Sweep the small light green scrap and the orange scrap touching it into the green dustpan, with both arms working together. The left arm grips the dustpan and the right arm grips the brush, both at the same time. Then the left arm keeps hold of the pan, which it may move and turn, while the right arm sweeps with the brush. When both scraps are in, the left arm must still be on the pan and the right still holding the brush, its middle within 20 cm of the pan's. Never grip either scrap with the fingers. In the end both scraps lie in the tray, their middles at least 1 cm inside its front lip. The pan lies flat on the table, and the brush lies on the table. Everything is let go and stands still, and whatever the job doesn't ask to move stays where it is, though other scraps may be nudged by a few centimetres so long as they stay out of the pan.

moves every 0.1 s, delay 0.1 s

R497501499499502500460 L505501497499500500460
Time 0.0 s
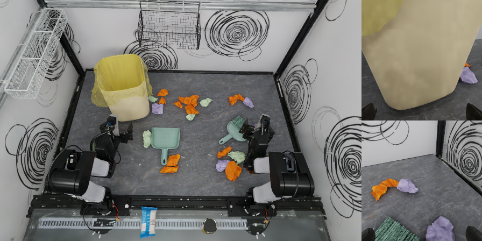C560 R593722378531524592594508466094 L437720378510518598599503489093

R494501498498503501460 L510502493497499500460
R488503495496508502476 L524504484493498500470
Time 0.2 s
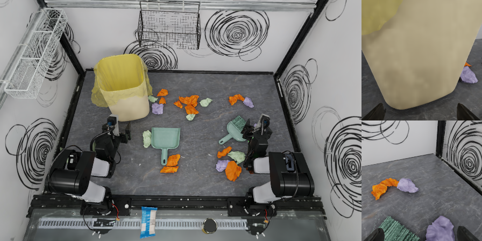C560 R592723377531526592594507466054 L438720377511519598599503489054

R484502493496514503500 L534507476490496500489
R481500491495519504500 L540514469485493501494
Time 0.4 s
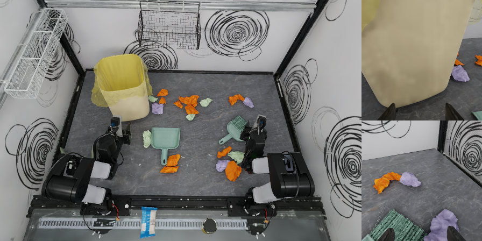C560 R587725376532530590594506465051 L446717374514519597599502485044

R483499490494524505500 L537524466480490502500
R487501487493528505500 L533528465478486504500
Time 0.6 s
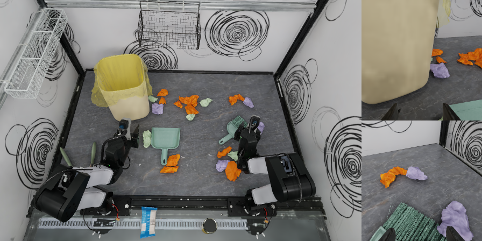C560 R581725376536533587591507460051 L456719368517526595598501482044

R489504484492529505500 L531524468478484505500
R490508480491530504500 L530521468480483505500
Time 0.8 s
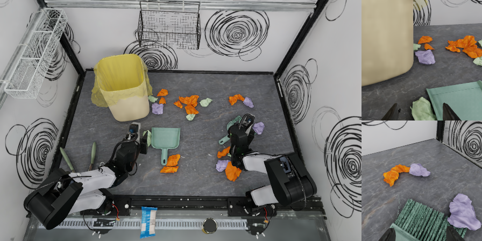C560 R575724376542537583587509451051 L466722362516536592599500483044

R491512477489530502500 L528520467481483506500
R491514474488529501500 L523523467483484507500
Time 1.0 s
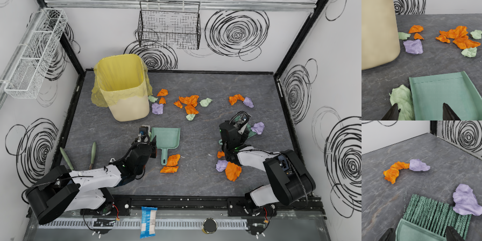C560 R570725376549543576581511442051 L475723357513544589599499486044

R492513472488529499500 L519524469485485507500
R492514470490526498500 L511524475490486506500
